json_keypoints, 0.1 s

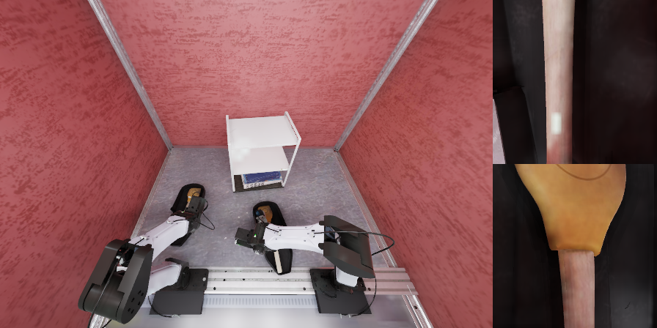R 172 -59 35, 46 -31 -83, 19 -88 43, 26. L 225 357 36, 32 53 -79, -16 -79 -59, 26. Camera -52 59 797, 64 -1 -77, 0 -100 1
{"right": {"points": [117.2, -22.2, 134.8, 167.9, -38.9, 24.8, 176.7, -79.4, 44.6]}, "left": {"points": [185.8, 293.6, 129.9, 220.8, 338.5, 21.7, 228.3, 375.0, 49.3]}}

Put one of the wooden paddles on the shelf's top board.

{"right": {"points": [117.2, -22.2, 134.8, 168.2, -40.5, 25.7, 176.3, -77.7, 43.8]}, "left": {"points": [185.8, 293.6, 129.9, 220.7, 338.1, 21.5, 228.4, 375.3, 49.5]}}
